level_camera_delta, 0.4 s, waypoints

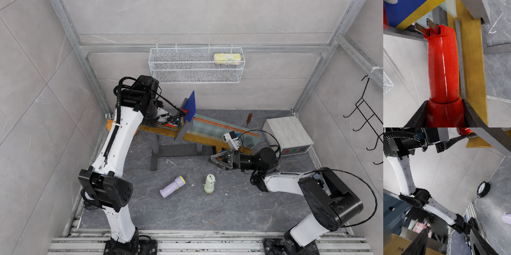R 76 637 371, -99 -14 1, -12 92 37, 54. L -149 588 538, 2 85 52, -28 51 -81, 43. Camera 896, 0 77 63, 100 0 0

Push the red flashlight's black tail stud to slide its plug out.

R500500500500500500501 L492517522498499500457
